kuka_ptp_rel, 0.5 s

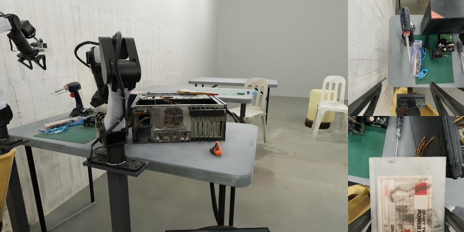R joints 50 55 50 -65 13 35, 157 -186 163, 39 10 -91, 22 -97 -2, 88. L joints 13 77 100 -85 6 12, 270 354 328, 48 0 -88, -1 -100 -1, 92. Camera -613 -773 393, 90 35 -26, 37 -93 0

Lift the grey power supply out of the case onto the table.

R: PTP_REL {A1 0.04, A2 0.05, A3 0.03, A4 0.05, A5 0.07, A6 0.25}
R: GRIP(48.8)
